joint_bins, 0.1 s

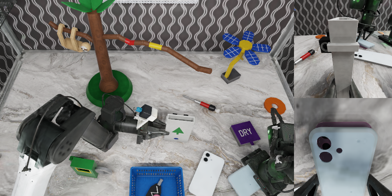R joints -7 70 30 -41 0 53, 194 -329 22, 16 -2 -99, -86 -49 -13, 77. L joints -30 135 60 66 67 9, 329 -62 59, -12 -99 -8, -99 12 0, 20. Camera 0 4 714, 57 0 -82, 0 -100 1

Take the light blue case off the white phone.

128 129 128 128 128 127 98 128 128 128 128 128 128 0
